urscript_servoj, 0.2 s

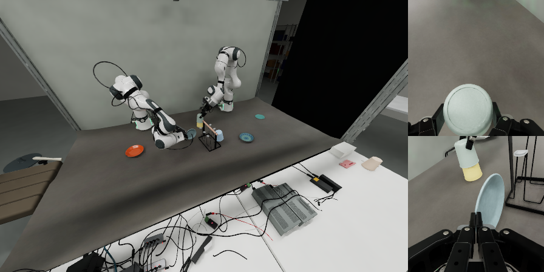R joints -8 45 27 -100 38 101 -121, 437 -176 124, -65 64 -41, 76 60 -27, 4. L joints -43 4 -17 -147 -83 152 129, 195 63 124, -24 -57 -79, -92 39 -1, 67. Camera 1357 -377 828, -73 30 -62, 39 92 0
servoj([-0.1463, 0.7824, 0.4752, -1.7487, 0.6557, 1.7576, -2.1037]) # right
rq_move(243) # right
servoj([-0.7590, 0.0700, -0.2890, -2.5618, -1.4468, 2.6446, 2.2468]) # left
rq_move(61) # left

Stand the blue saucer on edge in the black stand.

servoj([-0.1455, 0.7822, 0.4815, -1.7530, 0.6762, 1.7450, -2.0960]) # right
rq_move(255) # right
rq_move(176) # left
